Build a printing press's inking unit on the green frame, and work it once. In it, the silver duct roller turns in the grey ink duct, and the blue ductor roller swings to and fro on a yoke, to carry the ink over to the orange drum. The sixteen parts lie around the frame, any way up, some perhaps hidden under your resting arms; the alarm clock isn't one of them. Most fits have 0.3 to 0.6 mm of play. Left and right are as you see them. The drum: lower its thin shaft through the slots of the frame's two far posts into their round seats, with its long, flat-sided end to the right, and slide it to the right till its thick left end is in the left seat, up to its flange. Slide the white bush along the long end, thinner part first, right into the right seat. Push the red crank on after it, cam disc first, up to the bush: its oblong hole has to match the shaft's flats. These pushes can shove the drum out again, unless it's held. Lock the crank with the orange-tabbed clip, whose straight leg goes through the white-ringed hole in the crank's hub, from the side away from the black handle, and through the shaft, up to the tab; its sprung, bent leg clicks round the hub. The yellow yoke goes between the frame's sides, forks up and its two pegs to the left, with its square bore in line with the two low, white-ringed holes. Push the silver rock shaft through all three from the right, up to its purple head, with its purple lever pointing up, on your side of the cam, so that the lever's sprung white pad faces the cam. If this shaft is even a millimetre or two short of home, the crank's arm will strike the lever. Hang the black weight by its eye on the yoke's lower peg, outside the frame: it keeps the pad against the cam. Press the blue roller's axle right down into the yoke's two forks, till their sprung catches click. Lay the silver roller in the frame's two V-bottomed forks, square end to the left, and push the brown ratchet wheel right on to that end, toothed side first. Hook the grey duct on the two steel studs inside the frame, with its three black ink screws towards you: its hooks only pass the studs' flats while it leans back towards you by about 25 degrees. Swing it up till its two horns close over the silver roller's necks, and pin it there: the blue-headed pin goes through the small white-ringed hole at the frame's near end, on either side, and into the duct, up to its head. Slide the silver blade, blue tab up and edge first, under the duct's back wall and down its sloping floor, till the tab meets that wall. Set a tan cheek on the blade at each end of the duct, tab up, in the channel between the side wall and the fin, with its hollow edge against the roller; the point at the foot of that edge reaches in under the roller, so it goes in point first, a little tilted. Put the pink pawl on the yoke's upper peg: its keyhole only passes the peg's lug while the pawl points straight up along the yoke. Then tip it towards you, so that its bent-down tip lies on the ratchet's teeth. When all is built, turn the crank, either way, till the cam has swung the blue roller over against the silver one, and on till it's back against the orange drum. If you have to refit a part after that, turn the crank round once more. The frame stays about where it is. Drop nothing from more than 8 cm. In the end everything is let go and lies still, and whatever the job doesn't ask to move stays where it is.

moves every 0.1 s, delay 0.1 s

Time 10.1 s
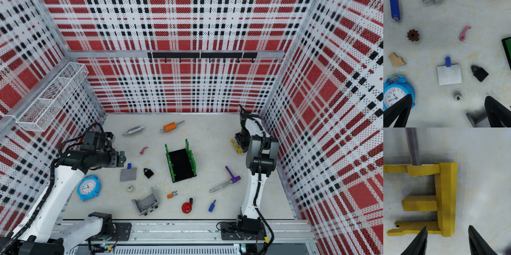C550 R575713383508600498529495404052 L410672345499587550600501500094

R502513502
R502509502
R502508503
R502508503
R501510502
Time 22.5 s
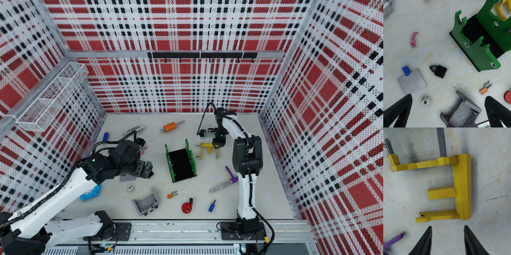C550 R536704385490599505520497598040 L445672338519583552594500465094

R508471489507519505500 L538508500505507501500
R505474496507515504500 L526508502504504501500
R506473496508515504500 L526509502504503501500
R507474494508516504500 L529510502504504502500
R509474488507518505500 L537512500504507502500
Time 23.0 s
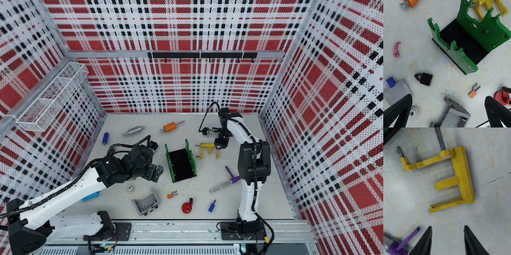C550 R538700379489599510537495593040 L459674335526581553589501454094

R507475494507514504500 L527510501503505502500
R507475495508515504500 L527508503504504501460
R506476494508516505500 L531507502505506501460
R508477489508518505500 L540510500505508501464
R507477495508514504500 L530507502504506501485
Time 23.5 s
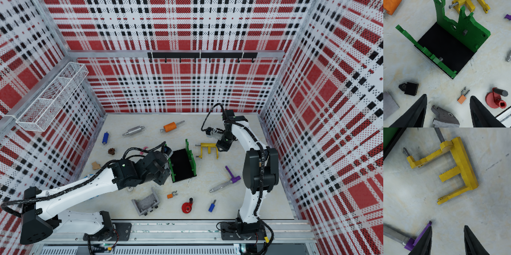C550 R541695373487598514552494585040 L473679332531581550582503443048

R507476496508515504500 L531504503506506500492
R507477495508516504500 L535502503507507499500
R509477489508518505500 L544504501507510499500
R507478494508514504500 L533503503505507500500
R508477495508515504500 L533503504506507500500
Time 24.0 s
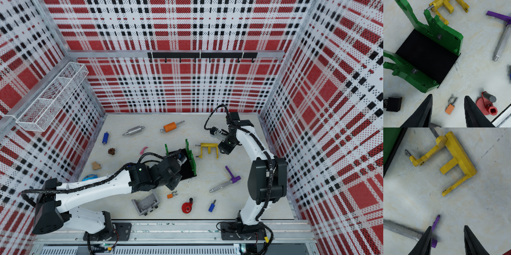C550 R543690367487597521566493575040 L486684330536580548575506434040

R508478495508516504500 L537503503506508499500
R509480489507518504500 L545506500506511499500
R508481494507515503500 L534505501505508500500
R508479495508515503500 L534506501505508499500
R510480494508517503500 L537506500505509499500
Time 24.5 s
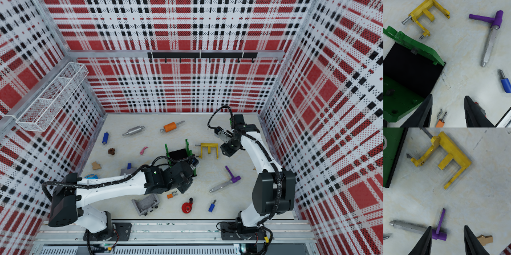C550 R544685363487596526577493564040 L497687329541578547568508427040

R512480489508519503500 L546509498505511499500
R511481494508515502500 L535508499504508499500
R512480495509516502500 L534510499504509499500
R513482494508517502500 L536512498504509499500
R514482490508519502500 L545516497504511499500
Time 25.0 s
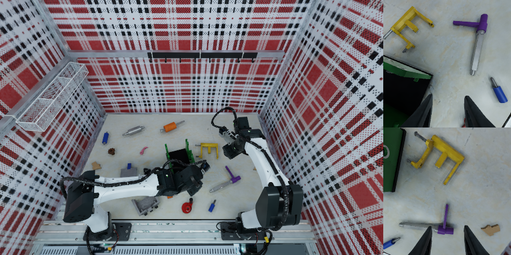C550 R546682357488594532587495550040 L510691328547576546559511420040

R512482495508515501500 L535514497503509499500
R512482494507516501500 L534515497503509499500
R513484492507517501500 L536514498503510499500
R515486487506519502500 L543517497504511498500
R513486490506516501500 L534516496503509499500
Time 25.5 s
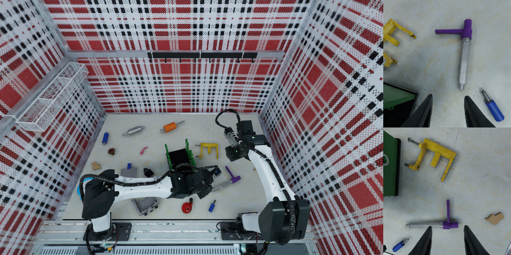C550 R548679352490592538594496535040 L523698326552574542549514414040

R514486491506517501500 L528517498502507500500
R513488491506516501500 L526514502502506499500
R514490489506516501500 L527513504502505498500
R513489491506515501500 L523515503502505499500
R512489495505513500500 L518513502501504500500
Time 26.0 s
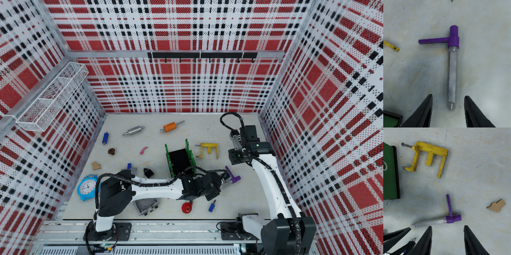C550 R551676347493590542598499520040 L532704325555574539543515411040

R511490496505512500500 L515511503
R511492495505512499500 L514509504
R511491494505512499500 L512511505
R511490494505512499500 L511512506
R511490495505511500500 L510512506
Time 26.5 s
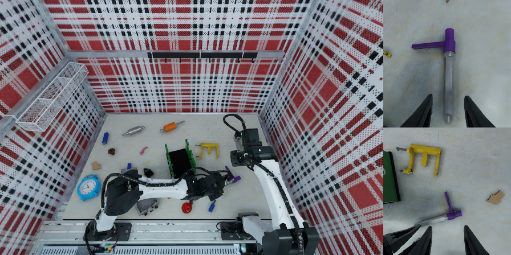C550 R552675345496590544600500509040 L535707326556573539541516410040

R511491495505511500500 L510512506
R510492496505509499500 L509510506
R509492498505507498500 L507508505
R508492501505506498500 L505507504
R508493502504505498500 L504505504
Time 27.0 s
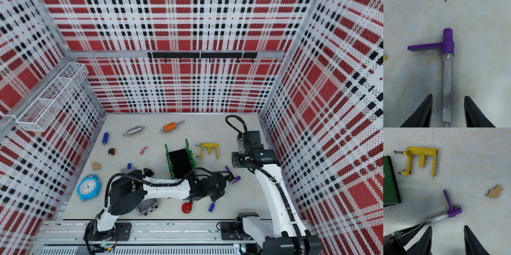C550 R553675343497589545600502503040 L537708326556573538541516410040

R507493502504504498500 L504506504
R507493502504504498500 L504506504
R507492502504504498500 L504506504
R507492502504504498500 L504506504
R507492502504504497500 L504506504
R507492503505504497500 L504506504
R507492503505503497500 L503506504
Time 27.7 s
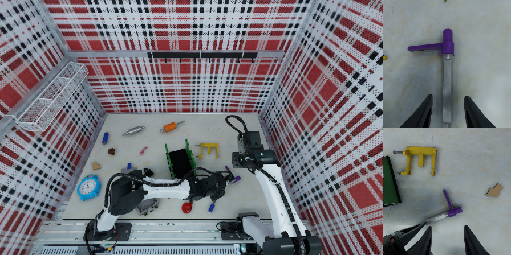C550 R553675343498589545600502502040 L537708326556573538541516410040

R507492503505503498500 L503506504
R506492503505503498500 L502506503
R506492503505503498500 L502505503
R506492503505503498500 L502504503
R506492503505503498500 L502505503
R506492503505503498500 L502505503
R506492503505503498500 L502505503
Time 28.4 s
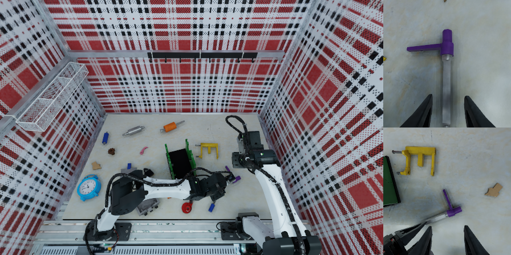C550 R553675342498589545600501502040 L538709326556573538541516410040

R506492504504503498500 L502505503
R505494504503502498500 L502504503
R503496504502502499500 L501504503
R502496504 L500502503
R502496504 L500500503
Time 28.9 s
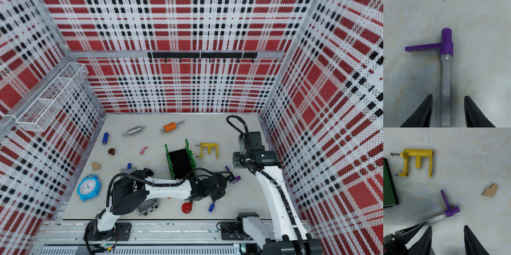C550 R555674342500589546600500500040 L538710326556573538541516410040

R501496504 L500500502
R501496504 L500500502
R501496504 L500500502
R501496504 L506507506
R501496504 L511512510
R501496504 L511513510
R501496504 L508514509
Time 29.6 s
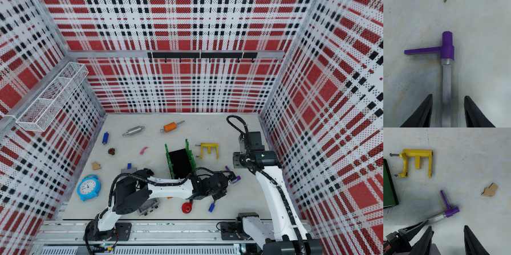C550 R555674342500588547600500500040 L541712329556573539541516410040

R500497503 L507511507
R500497503 L509508506
R500497503 L508507506
R500497503 L506508505
R500497503 L505507505
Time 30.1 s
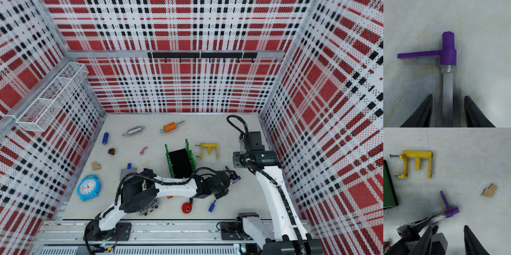C550 R555673343501588547600500499040 L543716331556573538541516410040

R500497503 L505507505
R500497502 L506507504
R500497502 L504506503
R500498502 L502505502
R500497502 L500503502
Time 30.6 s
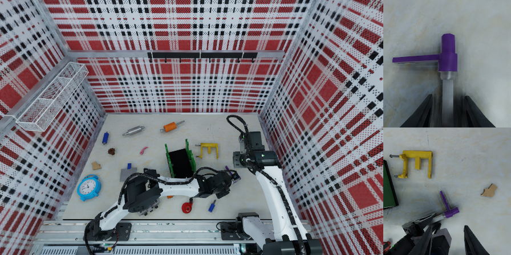C550 R555673343501588547600500499040 L545718332556573538541516410040

R500498502 L500501502
R500498502 L500501502
R500498502
R500498502
R500498502
R500498502 L500502501
R500498502
R500498501
hold
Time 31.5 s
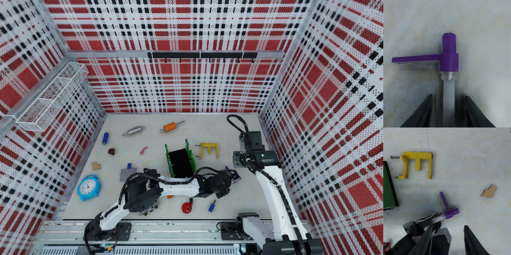C550 R555673343501588548600500499040 L545719332556573538541516410040

hold
L500500500501500500461
L500500500501500500461
L500500500500500500483
L500500499500500500488
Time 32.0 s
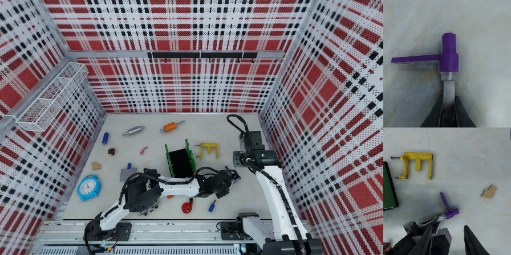C550 R555673343501588548600500499040 L545719332556573539541516410013

L500500499500500500488
L500500499500500500488
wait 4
R496502498496505504500 L499487499
R492504496492510508500 L499474499
R488507493487514511500 L489466498505502502490
R486510489484515514500 L479459498511504504490
R483511486483516515500 L467455498517507505490
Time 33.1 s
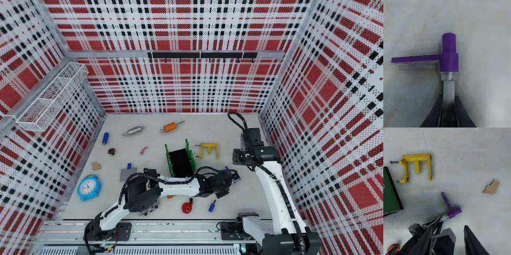C550 R554673344500591542599506487040 L543718332554575538538519409013

R482511485483516516500 L458452500522507506490
R484508486487512512500 L470458502519506503490
R484508486486512513500 L473461502521506503490
R483508486486512514500 L471462501523507503490
R485507488488509512500 L474469499519506503490
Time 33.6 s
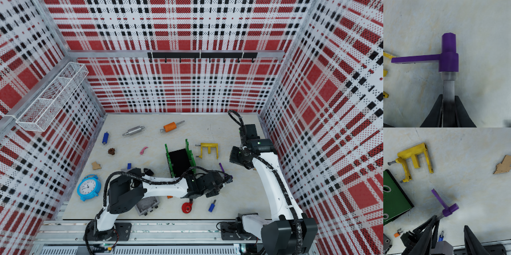C550 R550675342493595530593517467040 L529710331551572547526540412013

R484508487486510512500 L472463500521506503490
R483507486485512513500 L472458502523507502490
R485506488487510511500 L476464501519505501490
R484507486486511512500 L473463502521506502490
R483507485485512514500 L471462502523507502490
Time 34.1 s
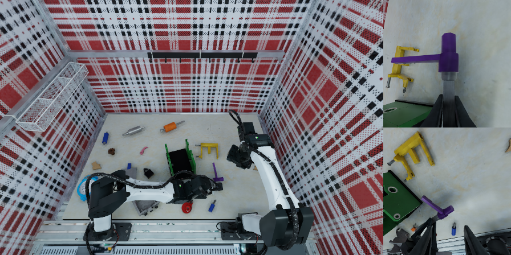C550 R547677341485597520585523452040 L518704331550566556513558420013

R486505487487510511500 L474469500519505502490
R485506486486511512500 L472465500520506502490
R484506486485513513500 L471462501523507502490
R486505487487510512500 L474468500519505502490
R486505487486511513500 L474468501519505502490
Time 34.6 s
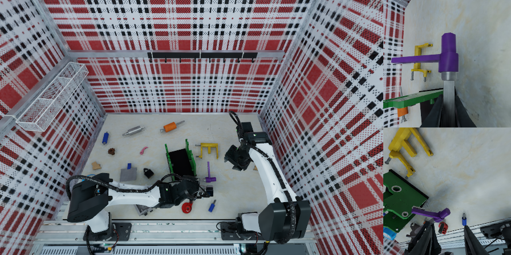C550 R542678339476596511574526438040 L505699330551559563498574433013

R484505486485513514500 L477467501519505501490
R482506485482515516500 L479475500515504500490
R481507484481517517500 L488477500511502498490
R481508483480517517500 L497480502507500496490
R480509482479517518500 L498484501505499496490
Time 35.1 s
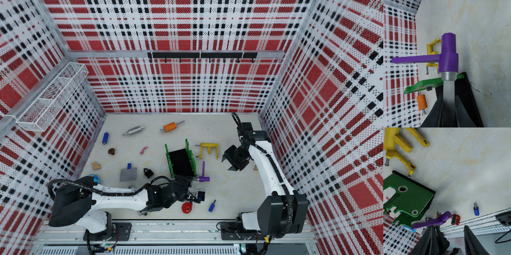C550 R538679339463593506557528423040 L500695330553552567491582443013

R480510480478517518500 L497485501504498496490
R480510480477518518500 L496486501503498496490
R479509481478518518500 L497486500503498496490
R479507483479517518500 L497486500503498496490
R483506486483513515500 L497486500503498496490
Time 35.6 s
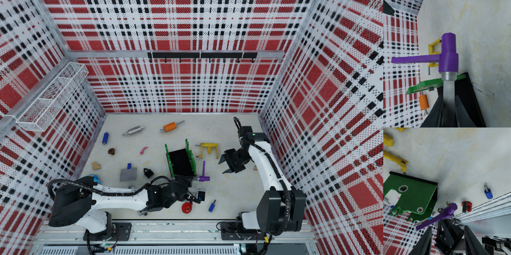C550 R533682335447585498535520408040 L500695330553551568491583444013

R485505488485512514500 L497486500503498496490
R485504488485511513500 L497486500502498495490
R485505487485511513500 L497486500502499495490
R485504487485511513500 L497486500502499495490
R485504487485511514500 L497486500502499495490
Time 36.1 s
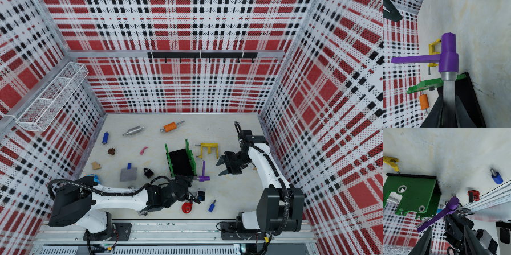C550 R529683334437578497520512403040 L500694330553551568491583444013

R486503488486511514500 L497486499502499495490
R489501489489508511500 L497486499502499495490
R491500490492505508500 L498488500502499496490
R493498491494503506500 L498490500502499497490
R494499490494502505500 L498492500502499497490
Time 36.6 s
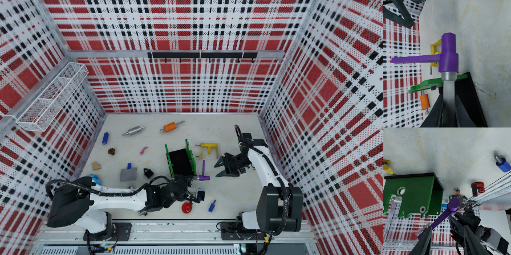C550 R527684334431572497510505401040 L500693330553550568492583445013

R494499489495501505500 L498492500502499497490
R495500489495500505500 L498492500502498497490
R495500489495500505500 L498492500502498497490
R495500488495500504500 L498492500501498497490
R495500488495500504500 L498493499501499497490
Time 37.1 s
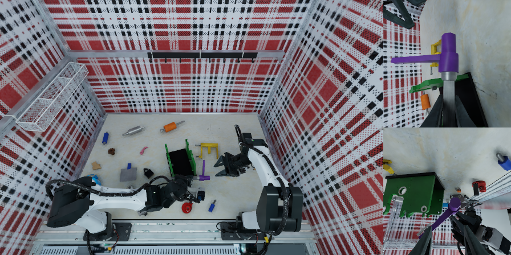C550 R527684334430572497509505401040 L500693330553550568492583445013

R495500488495500504500 L498493499501499497490
R495500488495500504500 L498493499501499497490
R495500488495500504500 L498493499501499497490
R495500488495500504500 L498493499501499497490
R496499490496500504500 L498493499501499497490
R497498492497500503500 L499493500
R498498494497500502500 L499495501
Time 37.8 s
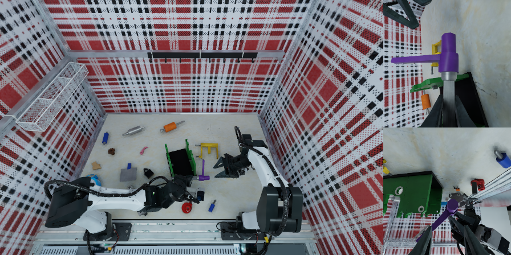C550 R526684332428570496508503400040 L499692330554548569494584446013

R499499495 L499498501
R499500496
R499500496
R499500496
R499500496
R499500496
R499500496
R500500496
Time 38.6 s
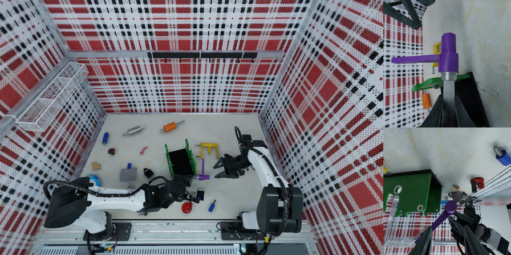C550 R526684332428569496508502400040 L499691330554548569495584446013

R500500497
R500500498
hold
R493507498
R487513498
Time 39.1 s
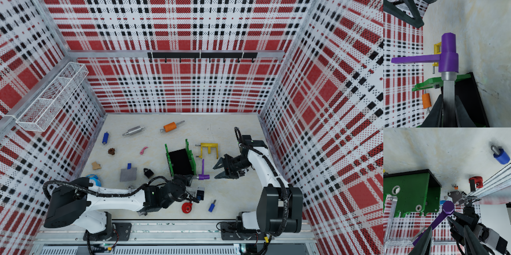C550 R526684331428569494508500400040 L499691330554548569495584446013

R488512500
R487511504
R488509507504502501500
R487510506503501501500
R488508506503501501500
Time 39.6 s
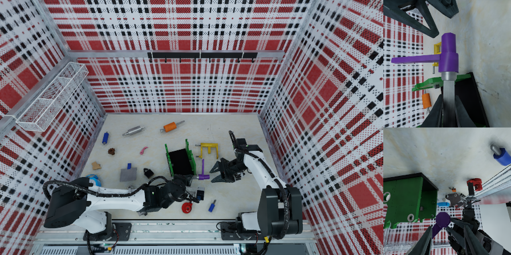C550 R521690328428569492508497400040 L499691330554548569495584446013

R489507508504501500500
R490506507504501500500
R493504507504501500500
R493503507504500500500
R493504507504500500500
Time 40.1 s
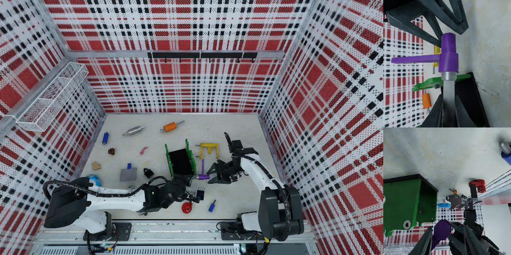C550 R518692329427568493507497400040 L499691330554548569495584446013

R492505505503500500500
R494504505
R496502506503500500500
R497501506504500500500
R498500505503499500500
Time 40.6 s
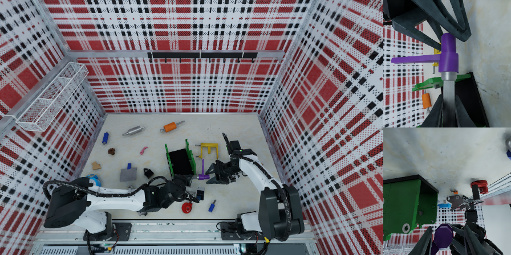C550 R517694329427568494506498400040 L499691330554548569495584446013

R498500505503499500500
R498500504503499500500
R498500505503499500500
R498500504503499500500
R498500504503499500500
R498500505503499500500
R498500504503499500500
R498500504503499500500
R498500504503499500500
R498500504503499500500
R498500504503499500500
R498500504
R499500503
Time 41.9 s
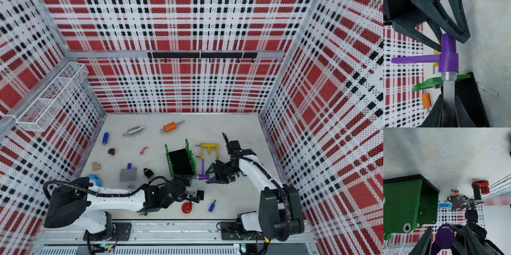C550 R516694329427568494507499400040 L499691330554548569495584446013

R500500502
hold
hold
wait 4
R500500501501500499460
R500500501500500499460
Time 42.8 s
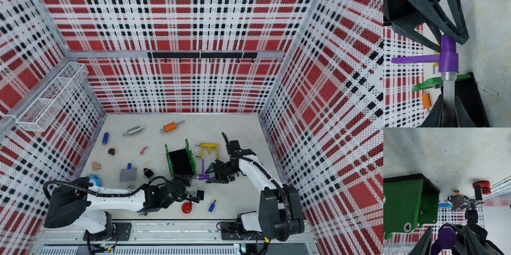C550 R516694330427568495507500400020 L499691330554548569495584446013

R500500500500500500480
R500500500500500500480
R500500500500500500480
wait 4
L500500500500500501516
L500500500500499500516
L500500500500500500514
hold
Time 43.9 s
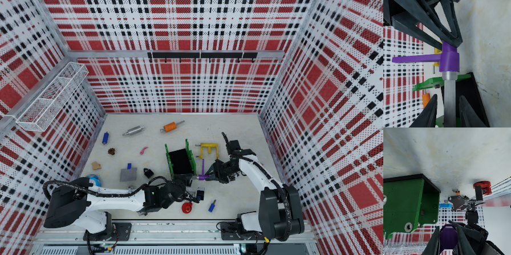C550 R516694330427568495507500400020 L499691330554547570496584446028

hold
L500502499
L500503499
L500503499
L500503498
L500503498
L500503498
L500503499
L500503499
L500503499
L500503499
L500503499
L500503499
L500503498
L500503498
L500502499
L500502499
L500502499
L500502499
L500502499
L500502499
L501502499
L500501499
L500501499
L500501499
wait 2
L495496491
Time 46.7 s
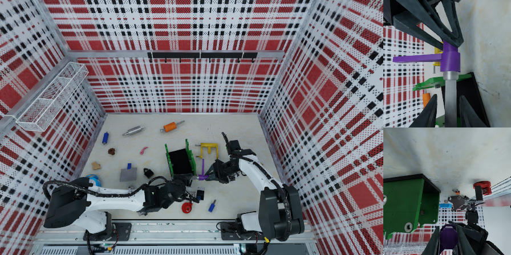C550 R516694330427568495507500400020 L499691330554547570496584446028

L488490483
R502492510504499502490 L484487480
R504484521509498504490 L482489480
R506476532514498506490 L485495488500496501500
R508470540518497507490 L488500493500494501500
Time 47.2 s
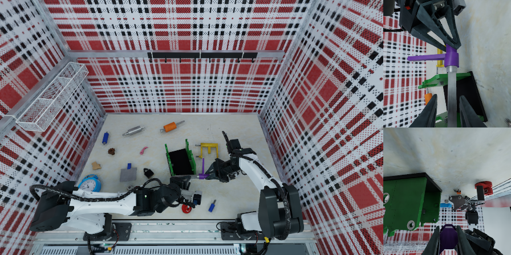C550 R517692334427568498508506400020 L496684323558545568497584446028

R507472535517496508490 L491501497500493501500
R508473535517496508490 L502497505500489497500
R510475535518495508490 L512491513500485492500
R510477531517496508490 L517488516501485490500
R512477533519496507490 L521490518500483488500
